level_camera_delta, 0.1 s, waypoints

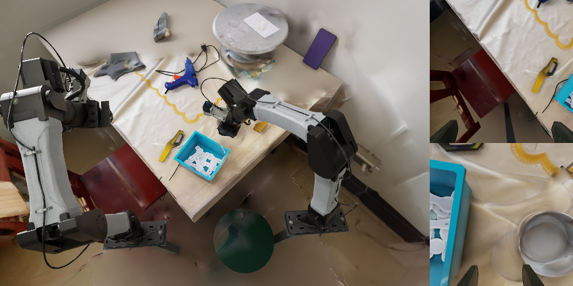R 18 770 466, -35 92 18, 40 -3 92, 43. L -352 555 376, -3 88 48, 100 1 6, 92. Camera 870, -2 88 47, 100 2 0

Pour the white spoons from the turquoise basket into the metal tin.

R499484469503508524499 L501500500501500498501
